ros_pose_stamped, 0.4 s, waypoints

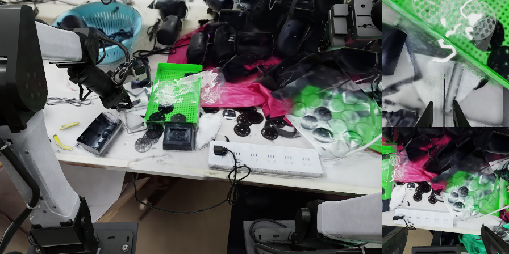R 275 -281 301, 46 -2 -89, -2 -100 1, 92. L 390 190 27, 21 -39 -90, -87 -49 1, 22. Camera -91 9 565, 59 -1 -81, -1 -100 0
right_pose: {position: {x: 0.2750, y: -0.2806, z: 0.3014}, orientation: {x: 0.971, y: -0.009, z: 0.237, w: 0.007}}
right_gripper: {position: 0.0918}
left_pose: {position: {x: 0.3901, y: 0.1901, z: 0.0265}, orientation: {x: 0.841, y: -0.490, z: 0.194, w: 0.119}}
left_gripper: {position: 0.0223}

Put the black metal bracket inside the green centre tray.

right_pose: {position: {x: 0.2750, y: -0.2806, z: 0.3016}, orientation: {x: 0.971, y: -0.009, z: 0.237, w: 0.007}}
left_pose: {position: {x: 0.3904, y: 0.1902, z: 0.0261}, orientation: {x: 0.844, y: -0.486, z: 0.191, w: 0.120}}
left_gripper: {position: 0.0145}
